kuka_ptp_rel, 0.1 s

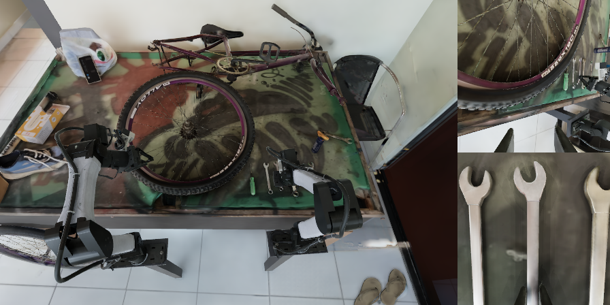R joints 5 82 34 -22 2 5, 272 -290 22, 34 1 -94, 0 -100 -1, 9. L joints 9 76 75 -71 41 -5, 278 243 251, 33 -60 -72, 1 -77 64, 33. Camera -171 -30 978, 54 -3 -84, -7 -100 -1

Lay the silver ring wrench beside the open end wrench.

R: PTP_REL {A1 0.14, A2 -0.05, A3 0.17, A4 -0.23, A5 0.04, A6 0.08}
R: GRIP(0.0)
L: PTP_REL {A1 0.00, A2 0.00, A3 0.04, A4 -0.05, A5 0.00, A6 0.00}
L: GRIP(33.7)
